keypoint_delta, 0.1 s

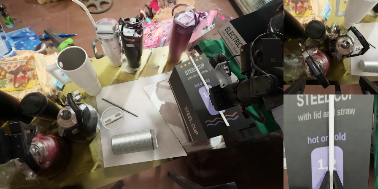R 224 463 181, -9 95 29, 95 0 31, 6. L -310 356 51, -9 88 47, 98 1 17, 92. Camera 680, -2 92 38, 100 2 0

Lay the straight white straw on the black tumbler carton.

R498493487504498507491499503 L500500500
